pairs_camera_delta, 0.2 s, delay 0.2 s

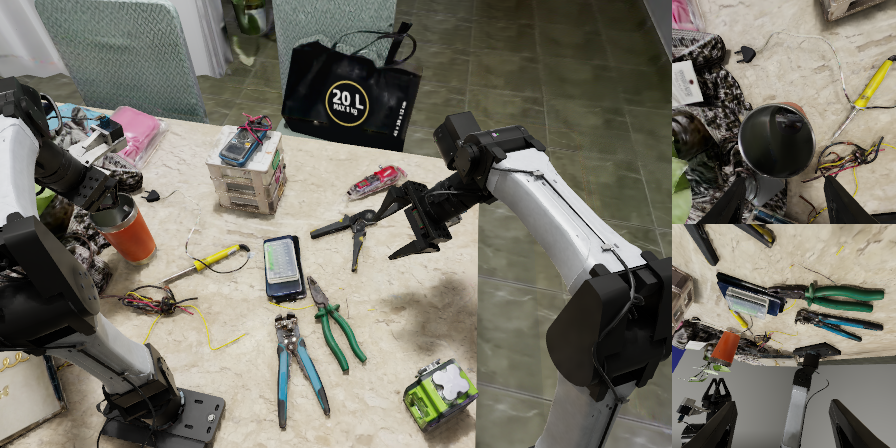R 87 20 687, -69 48 54, 34 88 -34, 69. L -424 -50 733, 0 30 95, 88 46 -15, 59. Camera 778, 0 -60 -80

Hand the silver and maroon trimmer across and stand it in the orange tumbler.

R: position x=+0 y=+0 z=+0 grip=+1 | L: position x=+0 y=-2 z=-2 rotation rx=+0.2 ry=-0.2 rz=+0.1 grip=+1
